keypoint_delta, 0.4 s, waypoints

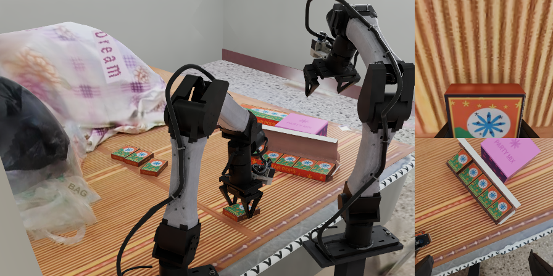R 310 485 1368, -16 89 43, 94 1 33, 92. L 89 760 1216, 6 100 0, 65 -4 -76, 57. Camera 783, 0 42 91, 100 0 0

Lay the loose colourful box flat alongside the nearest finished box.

R500500500 L372432578513501540498496509
